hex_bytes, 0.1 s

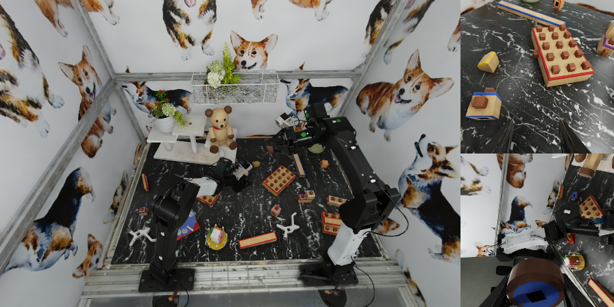R 140 512 478, -95 31 -3, 29 91 29, 51. L 78 813 532, 76 54 37, 49 -9 -87, 47. Camera 884, 0 76 65, 100 0 0

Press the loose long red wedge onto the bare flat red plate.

800800800800800800E6A8088637FE7EB7CC8087A3
